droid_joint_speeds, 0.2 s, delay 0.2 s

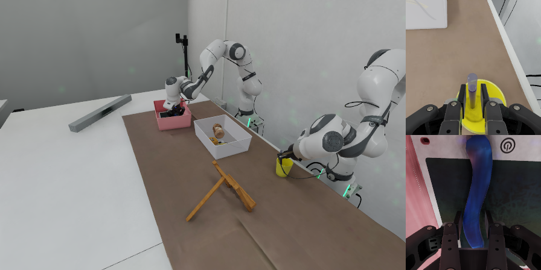R joints -2 20 0 -111 -22 120 -68, 573 -487 28, -16 -32 -93, 98 -19 -11, 35. L joints -8 -26 10 -155 -38 106 122, 300 283 115, -22 -67 -71, -97 20 11, 21. Camera 1005 826 727, -38 -76 -53, -90 44 0

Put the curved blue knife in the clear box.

[0.00, 0.01, 0.00, 0.00, 0.00, 0.01, 0.00, 1.00, 0.10, -0.32, -0.07, 0.04, 0.10, 0.09, -0.55, 0.60]
